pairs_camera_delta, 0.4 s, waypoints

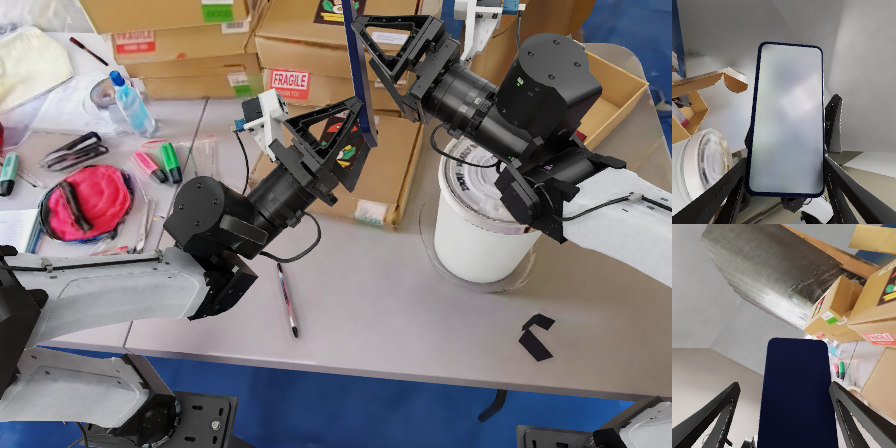R 40 -191 510, -79 -57 23, 24 6 97, 94. L 26 -111 520, 73 -68 -9, -26 -16 -95, 76. Camera 718, -6 -51 -86

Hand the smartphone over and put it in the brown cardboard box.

R: position x=-11 y=-1 z=+14 rotation rx=-3.2 ry=-1.7 rz=-3.5 grip=+1 | L: position x=-2 y=-1 z=-2 rotation rx=+0.6 ry=-0.1 rz=-0.7 grip=-10
